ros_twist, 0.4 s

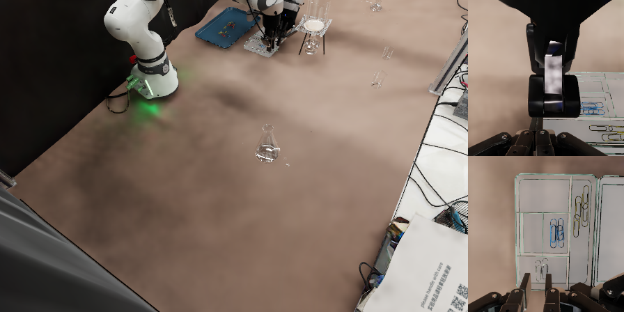R 286 -95 38, 0 0 -100, 0 100 0, 21. L 299 -40 27, 0 -64 -77, -100 0 0, 2. Camera 845 -1142 900, -36 44 -82, 83 55 -7

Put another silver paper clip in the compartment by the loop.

right_twist: {linear: {x: -0.084, y: 0.010, z: 0.040}, angular: {x: 0.00, y: -0.01, z: -0.32}}
right_gripper: {position: 0.020}
left_twist: {linear: {x: 0.000, y: 0.000, z: 0.000}, angular: {x: 0.00, y: 0.00, z: 0.00}}
left_gripper: {position: 0.000}
